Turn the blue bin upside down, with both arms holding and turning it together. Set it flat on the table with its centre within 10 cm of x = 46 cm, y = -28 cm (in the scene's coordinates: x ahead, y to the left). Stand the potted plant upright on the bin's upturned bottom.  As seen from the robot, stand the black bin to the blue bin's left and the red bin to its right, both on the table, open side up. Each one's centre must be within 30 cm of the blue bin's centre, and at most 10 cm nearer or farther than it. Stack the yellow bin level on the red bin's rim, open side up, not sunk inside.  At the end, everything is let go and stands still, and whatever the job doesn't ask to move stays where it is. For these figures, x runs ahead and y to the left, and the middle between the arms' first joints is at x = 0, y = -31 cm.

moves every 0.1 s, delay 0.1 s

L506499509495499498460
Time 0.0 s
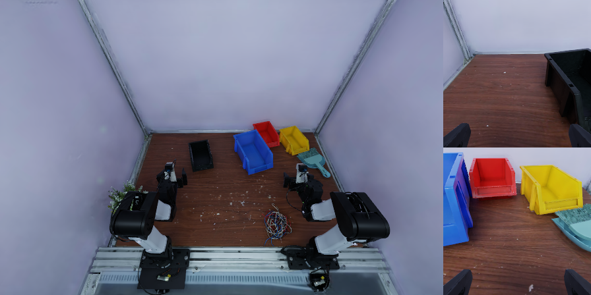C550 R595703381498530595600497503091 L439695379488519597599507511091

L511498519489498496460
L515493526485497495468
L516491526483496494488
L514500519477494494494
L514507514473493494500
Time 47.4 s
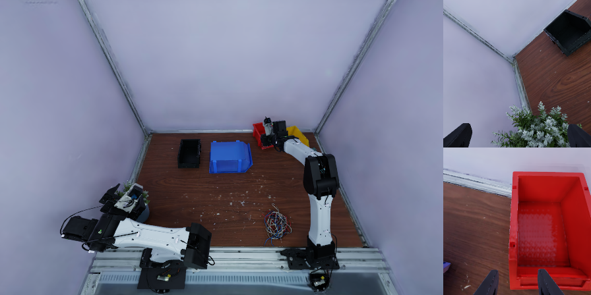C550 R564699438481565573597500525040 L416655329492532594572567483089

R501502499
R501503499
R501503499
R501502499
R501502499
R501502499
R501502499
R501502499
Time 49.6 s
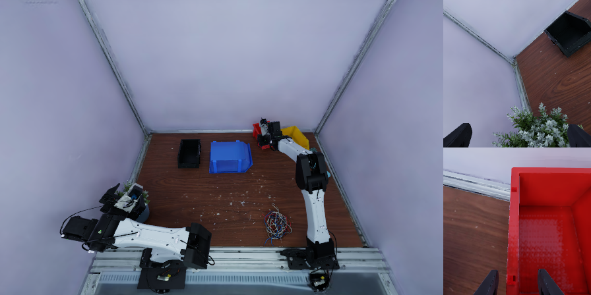C550 R561708446482566573597501524040 L416654329492532595572567484089

R495501507
R495501507
R496500505
R496498503
R496496501
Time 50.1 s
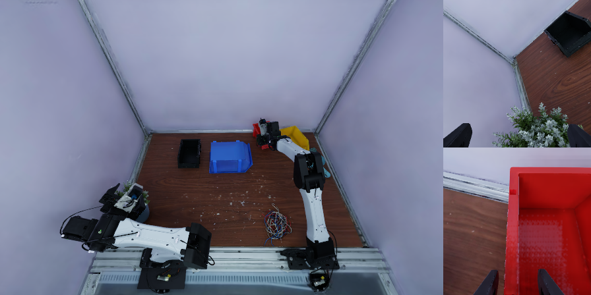C550 R560710448482566573597501524040 L416654329492532595572567484089

R497494501
R496494501
R496494501
R497495501
R498498500
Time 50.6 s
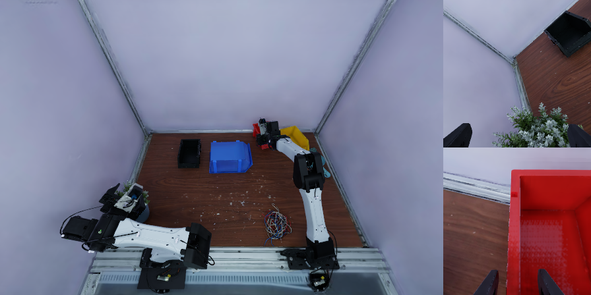C550 R559709449482566573597501524040 L416654329492532595572567484089

hold
hold
hold
hold
R501500500500500500460 L493508492496494496500
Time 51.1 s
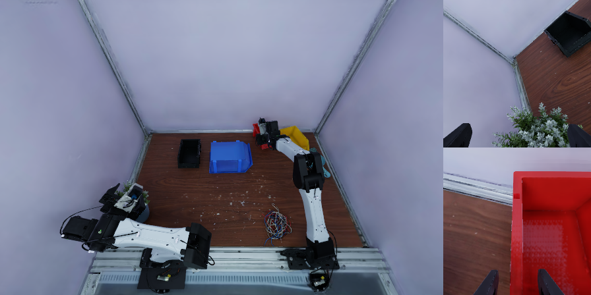C550 R559709449482566573597501524040 L416654329492532595572567484089

R500500500500500500460 L487517484493487492500
R500500500500500500482 L483525477490483488500
R500500500500500500492 L484531474488482486500
R500489493500502500492 L487535472487483483500
R500479486500503500492 L489537471487484481500
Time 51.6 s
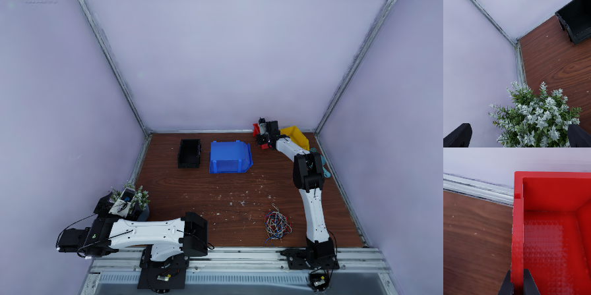C550 R559709449482566573597500523010 L410660323479539590582557494089

R500474472500505500492 L491538471489486480500
R500469460500507501492 L494539473490489480500
R500469467501506501492 L499530480492493485500
R500470468504507501492 L501528484495495486500
R502473468506508501492 L501527485497496485500
